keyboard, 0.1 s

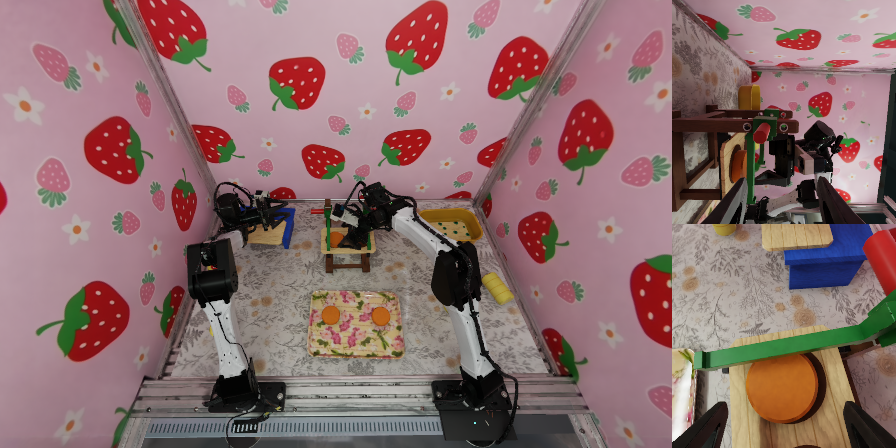R 22 745 569, -70 70 11, 16 0 99, 86. L -178 693 641, 95 1 33, 0 -100 2, 53. Camera 893, 0 77 64, 100 0 0

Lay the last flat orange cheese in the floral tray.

R> a2 f2 L> x1
